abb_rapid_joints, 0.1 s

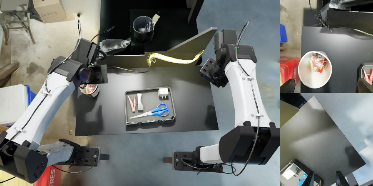R joints 0 92 83 -73 5 33, 313 -279 165, 13 -10 -99, -56 -83 1, 33. L joints -18 81 71 -62 -10 -25, 298 190 170, 35 6 -94, 14 -99 -1, 91. Camera 0 -5 876, 32 0 -95, 5 -100 1
T_ROB_R: MoveAbsJ [-0.4,92.0,83.0,-73.3,5.4,33.2], vmax, fine, tool0;
T_ROB_R: g_MoveTo 32.8;
T_ROB_L: MoveAbsJ [-18.3,80.5,70.6,-61.6,-9.6,-24.8], vmax, fine, tool0;
T_ROB_L: g_MoveTo 91.1;

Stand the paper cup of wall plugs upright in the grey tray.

T_ROB_R: g_MoveTo 33.6;
T_ROB_L: MoveAbsJ [-9.1,78.8,67.3,-61.0,-1.9,-10.3], vmax, fine, tool0;
T_ROB_L: g_MoveTo 92.2;
